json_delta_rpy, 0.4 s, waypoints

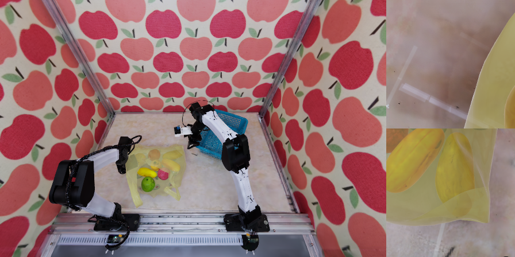R 379 -21 149, -12 47 -87, 97 24 -1, 81. L 276 310 32, 16 9 -98, 49 -87 0, 43. Camera -129 -59 879, 64 1 -77, 0 -100 -1

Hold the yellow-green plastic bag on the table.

{"right": {"position": {"x": 0.4, "y": 0.2, "z": 0.1}, "rotation": {"roll": 0.1, "pitch": -0.1, "yaw": 0.0}}, "left": {"position": {"x": -6.9, "y": -0.1, "z": -25.2}, "rotation": {"roll": 0.2, "pitch": 1.5, "yaw": -0.5}, "grip": 0.45}}
